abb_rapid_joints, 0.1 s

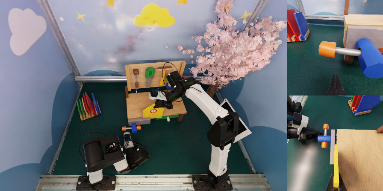R joints 27 113 112 -69 -42 -64, 340 -9 237, -8 70 -71, 99 13 2, 6. L joints -67 104 16 39 -76 -47, 238 157 60, 96 22 -18, 23 -97 0, 0. Camera -124 68 897, 63 -1 -77, -1 -100 1
T_ROB_R: MoveAbsJ [27.1,113.2,111.6,-69.4,-42.0,-64.1], vmax, fine, tool0;
T_ROB_R: g_MoveTo 5.8;
T_ROB_L: MoveAbsJ [-67.4,103.8,15.8,39.2,-75.7,-47.5], vmax, fine, tool0;
T_ROB_L: g_MoveTo 0.0;

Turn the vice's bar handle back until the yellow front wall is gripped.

T_ROB_R: MoveAbsJ [28.5,114.0,112.4,-68.8,-40.7,-62.0], vmax, fine, tool0;
T_ROB_R: g_MoveTo 0.0;
